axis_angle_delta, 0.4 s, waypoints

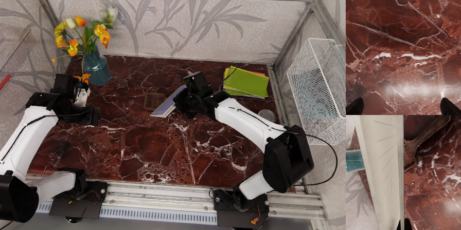R 319 -40 171, 45 51 -73, -42 -61 -68, 2. L 236 296 162, 37 -1 -93, 0 -100 1, 89. Camera -162 -43 860, 53 2 -85, 6 -100 2

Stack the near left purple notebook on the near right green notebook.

right position: 3.3 -4.8 0.0; rotation: 0.23 -0.27 -0.94 11.0; gripper: 0.0
left position: -0.3 0.0 0.0; rotation: 0.34 0.79 0.51 0.7; gripper: 9.0
